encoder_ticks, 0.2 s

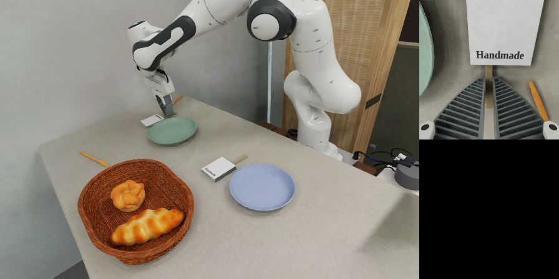R joints -2 22 -60 -106 15 113 -21, 320 -499 14, -11 1 -99, 0 -100 -1, 9. Camera 745 412 514, -47 -69 -56, -78 62 -11
2026,2302,1370,841,2215,3339,1808,9

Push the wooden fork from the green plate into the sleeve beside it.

2026,2307,1370,849,2217,3336,1818,6
